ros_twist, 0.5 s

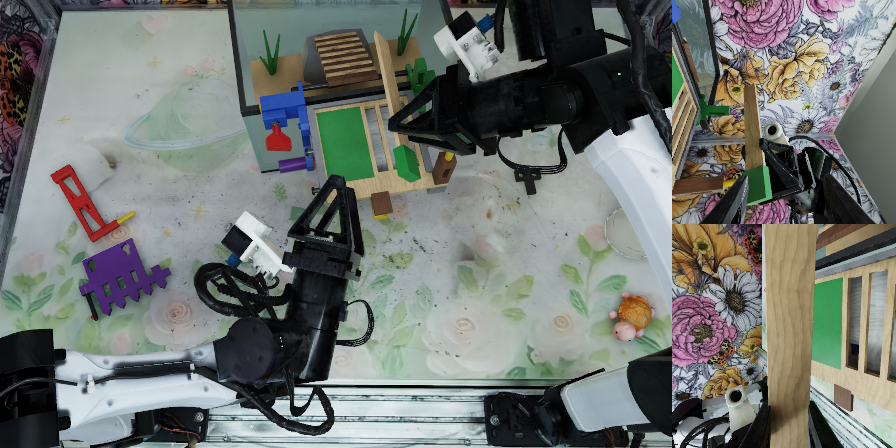R 315 -66 306, 12 80 -59, 5 -59 -80, 25. L 228 8 314, 95 -21 23, -20 18 96, 55. Camera -1 3 844, 34 2 -94, 1 -100 -2

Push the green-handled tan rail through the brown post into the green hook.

right_twist: {linear: {x: -0.001, y: 0.002, z: 0.000}, angular: {x: 0.02, y: 0.00, z: -0.01}}
right_gripper: {position: 0.000}
left_twist: {linear: {x: 0.005, y: -0.050, z: -0.023}, angular: {x: -0.37, y: 0.07, z: -0.12}}
left_gripper: {position: 0.056}
